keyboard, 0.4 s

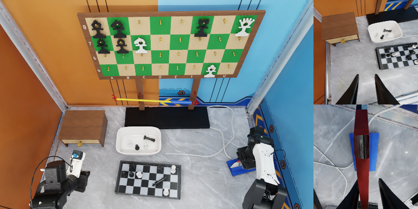R 413 1036 360, 1 100 -1, 24 -1 -97, 40. L -308 882 270, 14 78 61, 98 0 -22, 35. Camera 1129, -1 82 57, 100 1 0

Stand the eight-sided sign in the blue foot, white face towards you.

R> r55 s1 i7 l3
